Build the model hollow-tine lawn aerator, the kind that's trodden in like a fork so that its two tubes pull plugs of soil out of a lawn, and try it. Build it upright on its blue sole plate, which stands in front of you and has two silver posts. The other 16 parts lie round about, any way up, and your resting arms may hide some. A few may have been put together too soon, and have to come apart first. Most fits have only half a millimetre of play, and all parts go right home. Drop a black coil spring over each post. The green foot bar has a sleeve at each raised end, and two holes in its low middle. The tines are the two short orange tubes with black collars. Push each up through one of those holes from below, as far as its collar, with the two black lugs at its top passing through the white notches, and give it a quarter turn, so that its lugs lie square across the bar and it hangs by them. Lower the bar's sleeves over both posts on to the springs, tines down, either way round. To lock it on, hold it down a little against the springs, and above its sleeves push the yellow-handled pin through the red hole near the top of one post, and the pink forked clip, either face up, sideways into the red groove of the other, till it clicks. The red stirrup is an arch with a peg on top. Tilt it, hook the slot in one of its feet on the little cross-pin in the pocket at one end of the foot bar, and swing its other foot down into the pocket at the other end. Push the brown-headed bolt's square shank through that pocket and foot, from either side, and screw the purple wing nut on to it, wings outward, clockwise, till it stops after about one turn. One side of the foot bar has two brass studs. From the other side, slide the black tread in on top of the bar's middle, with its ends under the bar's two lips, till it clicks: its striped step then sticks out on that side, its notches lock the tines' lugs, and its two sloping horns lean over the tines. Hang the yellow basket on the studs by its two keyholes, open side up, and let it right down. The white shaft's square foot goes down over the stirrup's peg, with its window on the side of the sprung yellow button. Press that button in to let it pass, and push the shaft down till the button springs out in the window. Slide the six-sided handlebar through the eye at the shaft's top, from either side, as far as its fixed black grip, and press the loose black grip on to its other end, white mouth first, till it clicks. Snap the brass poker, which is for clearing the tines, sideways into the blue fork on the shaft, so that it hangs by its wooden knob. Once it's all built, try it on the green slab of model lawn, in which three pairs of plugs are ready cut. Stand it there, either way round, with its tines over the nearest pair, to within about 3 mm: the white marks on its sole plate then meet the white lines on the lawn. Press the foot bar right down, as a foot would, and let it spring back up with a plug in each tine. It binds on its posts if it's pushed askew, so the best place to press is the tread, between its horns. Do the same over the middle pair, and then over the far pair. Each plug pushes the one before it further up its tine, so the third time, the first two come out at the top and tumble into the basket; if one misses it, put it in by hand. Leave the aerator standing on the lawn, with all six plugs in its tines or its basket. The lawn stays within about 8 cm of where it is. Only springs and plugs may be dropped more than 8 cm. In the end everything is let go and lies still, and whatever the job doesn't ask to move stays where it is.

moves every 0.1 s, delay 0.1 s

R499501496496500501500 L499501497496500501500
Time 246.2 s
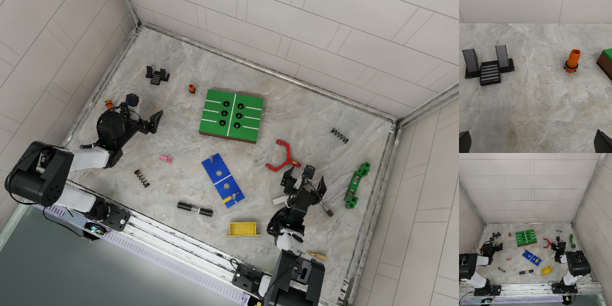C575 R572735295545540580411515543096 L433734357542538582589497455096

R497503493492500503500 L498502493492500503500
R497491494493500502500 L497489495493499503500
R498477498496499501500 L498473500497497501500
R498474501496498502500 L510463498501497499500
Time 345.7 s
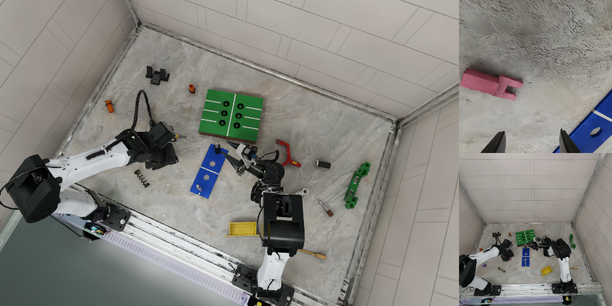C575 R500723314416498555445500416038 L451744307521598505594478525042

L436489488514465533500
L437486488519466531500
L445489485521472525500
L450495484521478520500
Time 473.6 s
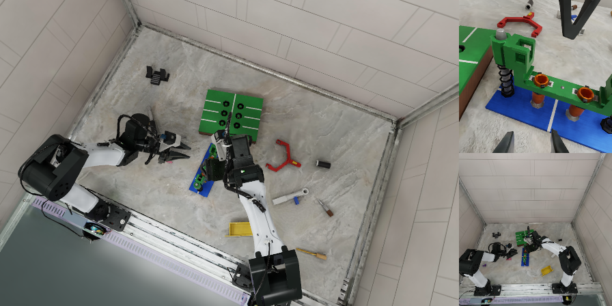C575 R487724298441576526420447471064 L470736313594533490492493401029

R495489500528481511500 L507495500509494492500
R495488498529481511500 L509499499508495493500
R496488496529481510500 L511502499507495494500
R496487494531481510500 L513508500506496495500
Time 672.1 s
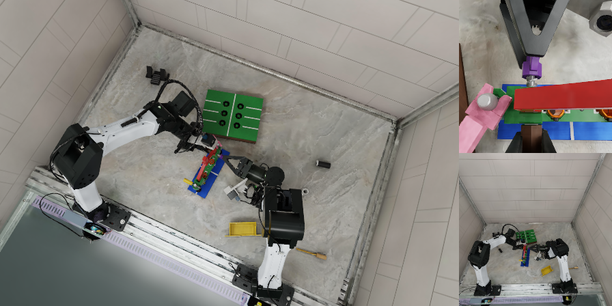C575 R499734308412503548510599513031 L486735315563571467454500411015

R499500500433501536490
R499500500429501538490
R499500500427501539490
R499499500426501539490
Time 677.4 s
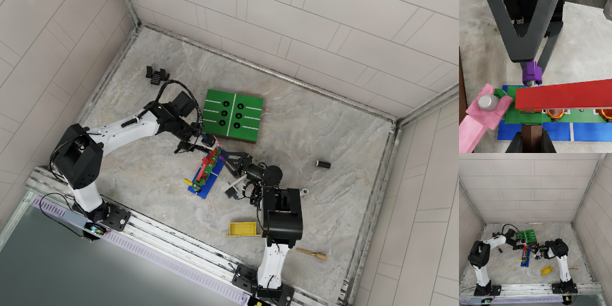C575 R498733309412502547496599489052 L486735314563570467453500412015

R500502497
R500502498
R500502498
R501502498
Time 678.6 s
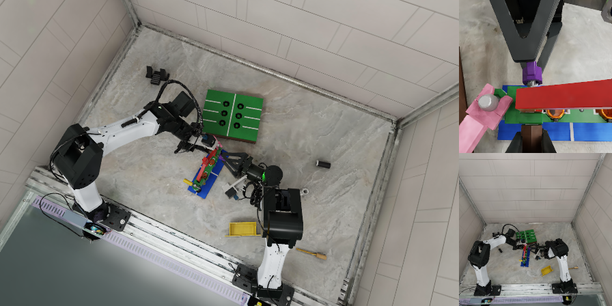C575 R498734308412503547498599490043 L486735314563570467453500412015

R500499500500500500467
R500499500500500500469
R500500500500500500469
R500499500500500500469
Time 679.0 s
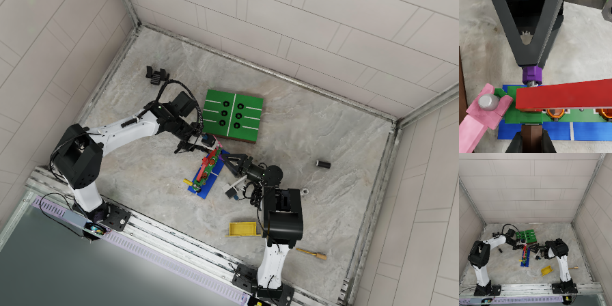C575 R498734308412503547498599490032 L486735314563570467453500412015

R499499500485501508490
R498499500469501517490
R498500500452501526490
R498499500442502531490
R498499501435502535490
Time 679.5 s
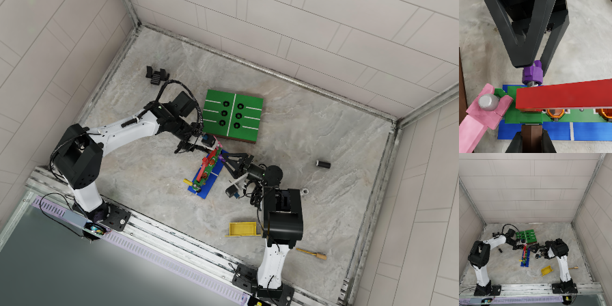C575 R498734308412503547484591463032 L486735314563570467453500412015

R498499501431502537490
R498499501429502538490
R498499501428502539490
R498499502428502539490
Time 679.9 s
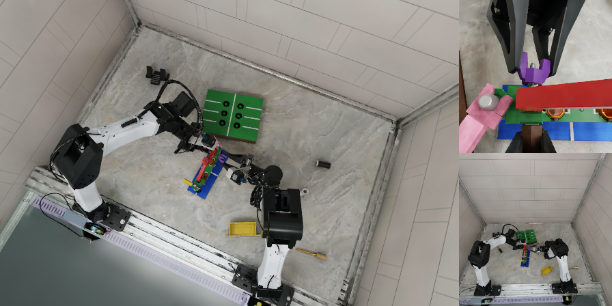C575 R497734307411503546459542419032 L486735314563570467453500412015

R498499502427502539490
R499499504427503539490
R499499504427503539490
R499499505426504539490
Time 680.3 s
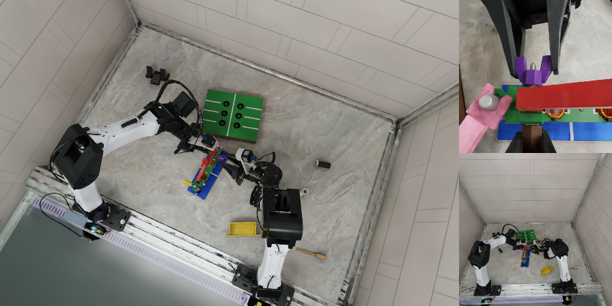C575 R497733307411503545457467416032 L486735314562570466453499412015

R499500506425504539490 L501501502
R500501506430504537490 L501501502
R500502507433504535490 L500501502
R499502506444504529490 L500501503
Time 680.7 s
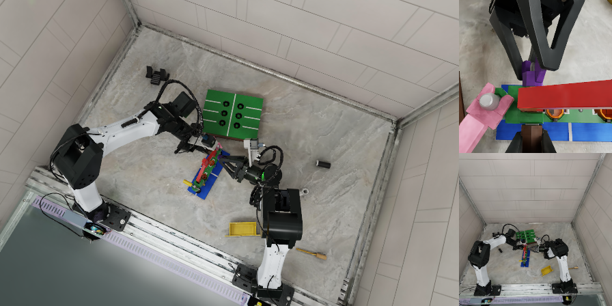C575 R496733307411502545477411459032 L486735313562570466453498411015

R499502506453503524490 L501501502
R499502506466503517490 L501501502
R500503506476503512490 L500501502
R500503505486502507490
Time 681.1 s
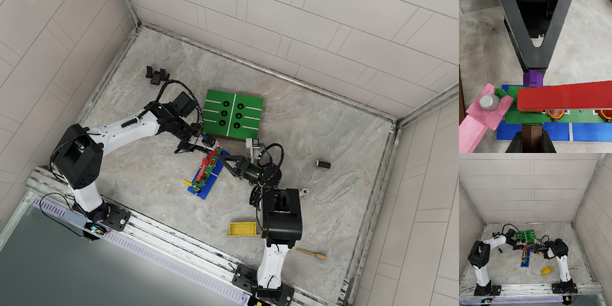C575 R496733307411502546498400501032 L486735314562570466454499411015

R500502504492502504490
R500502504495501502490
R500502504497501501490
R500502504
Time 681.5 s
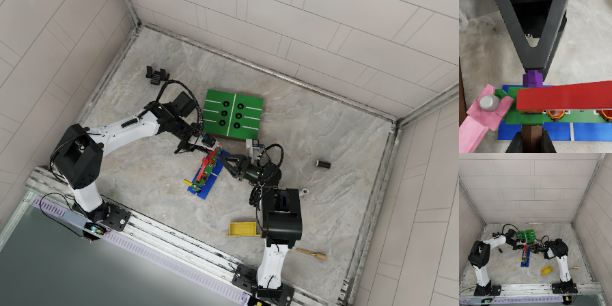C575 R496733307411502546502400509032 L486735314562571467453499412015

R500502504
R500502504
R500502503
R500502502
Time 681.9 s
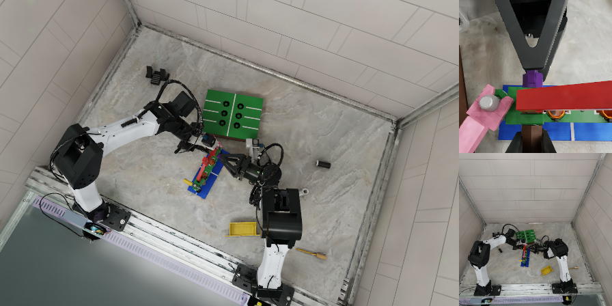C575 R496733308411503546502401510032 L486735314563571467454500411015

R500502501 L500500498
R500502501 L500500498
R500502501 L500500498
R501502501
R501502501 L500500498
R501502501 L500500498
R500502501
R501502501 L500500498
R501502501 L500500498
R501502501500501500519 L500500498
R500502501500501500519 L500500498
R500502501500501500517
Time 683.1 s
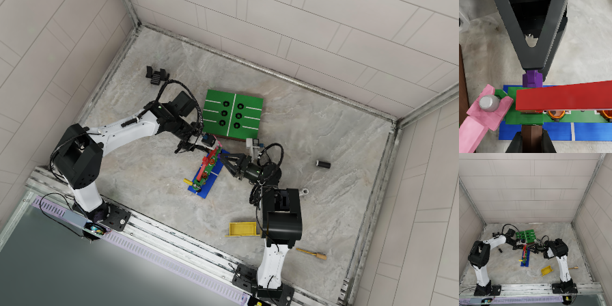C575 R497733309412503547502401511041 L486735315563571467454501411015

R498498497
R497495495503497500500
R497495495503496500500
R498495495518496492500
R498495496533496484500
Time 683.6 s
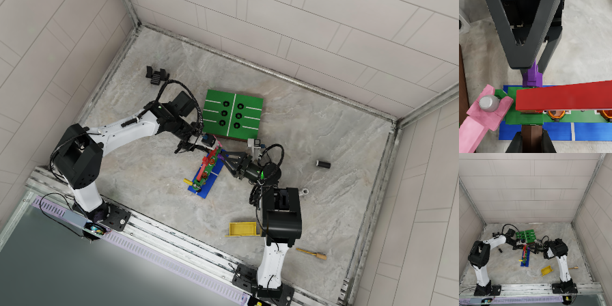C575 R497734310413504550502401512049 L486735315563571467454501411015

R498496497550497474508
R498496497561497468508
R499497498568497464509
R499497498572497462506
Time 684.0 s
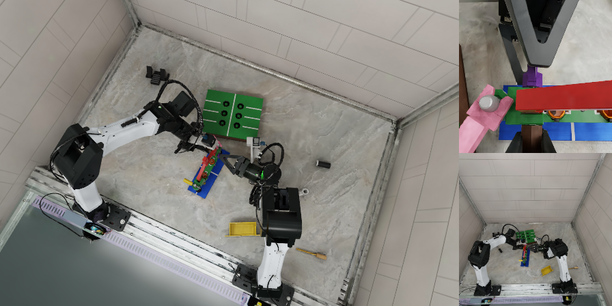C575 R497734309413503549481406472058 L486735315563571467454501411015

R499497498574497461500
R499496498574497461500
R499496498575497461500
R499497498575497460500
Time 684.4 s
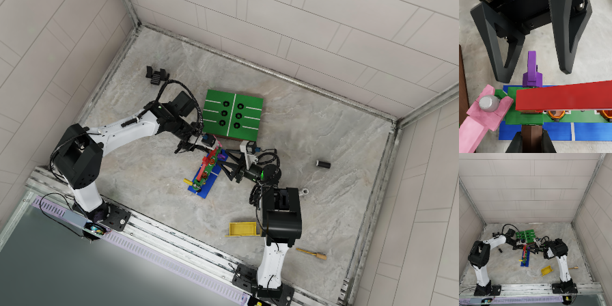C575 R497734309413503549455455423062 L486735315563571467454501411015

R499497498575497460500
R499498498574497460500
R499497498574497461500
R499497498573497461500
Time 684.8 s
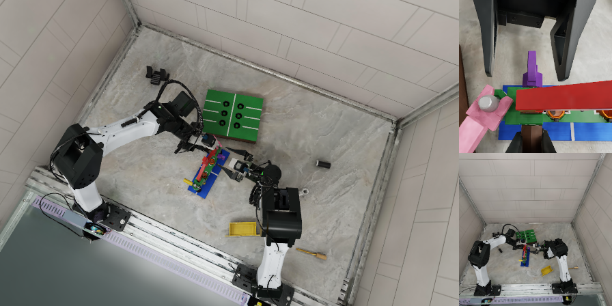C575 R497734309413503549455532417062 L486735315563571467453500411015

R499497498569497463493
R499498497564497465493
R499498497554497471492
R499498497545498476500
